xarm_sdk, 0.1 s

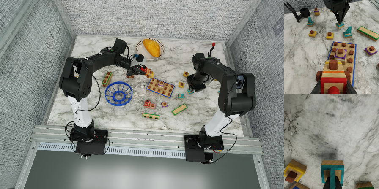R 298 -260 54, 1 1 -100, -91 -42 -1, 5. L 352 28 146, -4 -89 -46, -99 11 -12, 31. Camera -173 11 865, 46 3 -89, 6 -100 0
right.set_servo_cartesian([298.3, -260.1, 54.3, -179.5, 0.2, -65.3])
right.set_gripper_position(48)
left.set_servo_cartesian([351.7, 28.0, 145.7, -165.4, -61.9, -109.2])
left.set_gripper_position(278)

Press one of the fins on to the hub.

right.set_servo_cartesian([312.7, -199.2, 129.7, -164.7, 4.8, -45.9])
right.set_gripper_position(0)
left.set_servo_cartesian([351.6, 28.0, 145.8, -165.4, -61.9, -109.2])
left.set_gripper_position(0)
